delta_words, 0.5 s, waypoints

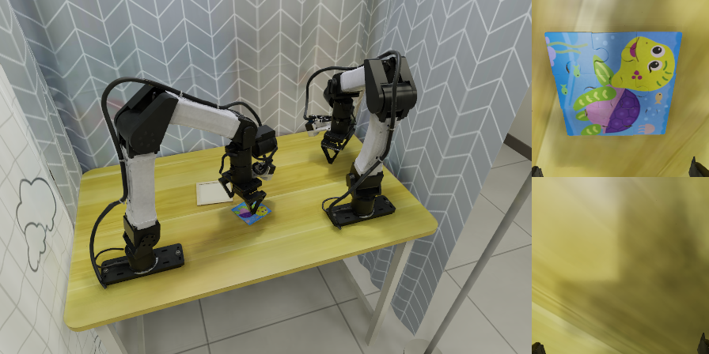R 231 685 974, 0 100 -1, 51 1 86, 91. L -69 696 748, -1 100 -3, 67 -2 -74, 91. Camera 752, 0 63 78, 100 0 0

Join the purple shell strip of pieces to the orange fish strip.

R right 0 tipaway 0 open 1 L right 2 up 6 away 1 tipaway 1 tipright 1 open 1
